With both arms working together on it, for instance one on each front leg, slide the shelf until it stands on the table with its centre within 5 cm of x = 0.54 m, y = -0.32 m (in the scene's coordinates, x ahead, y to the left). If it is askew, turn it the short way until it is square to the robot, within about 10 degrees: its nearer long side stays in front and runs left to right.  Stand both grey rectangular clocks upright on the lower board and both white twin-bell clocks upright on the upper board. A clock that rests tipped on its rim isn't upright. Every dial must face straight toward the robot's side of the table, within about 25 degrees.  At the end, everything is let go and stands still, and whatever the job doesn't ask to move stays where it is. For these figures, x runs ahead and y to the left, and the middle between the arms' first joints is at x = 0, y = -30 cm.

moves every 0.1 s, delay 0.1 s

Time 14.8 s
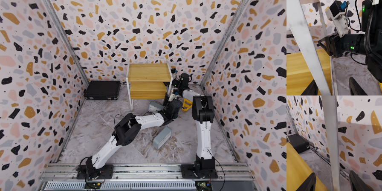C548 R542653440425507566566504575049 L549651392506506600599509494050

R512492485 L494498482499499491500
R527489471502498501500 L494494463500500492500
R537488457499497502500 L492487454499505490500
R538480452498495503500 L494464453501510484500
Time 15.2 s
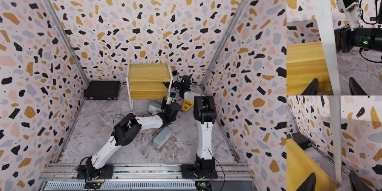C548 R549657433424509565565507575049 L545660385504510599600508495050

R533480441499492504500 L486451450502515477500
R528484431500490503500 L479452447501520474500
R522498425500489502510 L474467439500523477509
R517508425501489500510 L476478431499525480509
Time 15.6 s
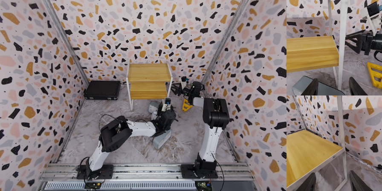C548 R560659413421510560561514578054 L536653369518510598598493483054

R508516428502490498511 L480489424498526484513
R502521431504491496506 L482494421498527486509
R495522434505492495505 L481498424498526487513
R491524436506492494500 L480501426498525489509
